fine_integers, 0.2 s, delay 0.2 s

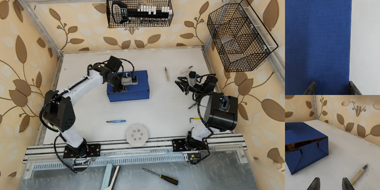R 349 -268 146, 62 78 -10, 78 -62 0, 30. L 326 50 131, 15 -41 -90, -99 -5 -15, 43. Camera -141 -33 889, 48 -2 -88, -6 -100 -1
34942,-26807,14566,-17847,-8659,-16103,3029,32604,4957,13127,20603,-20304,6023,4332

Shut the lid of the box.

34935,-26810,14562,-17853,-8656,-16109,3044,33774,4134,14155,20152,-21215,8714,4294
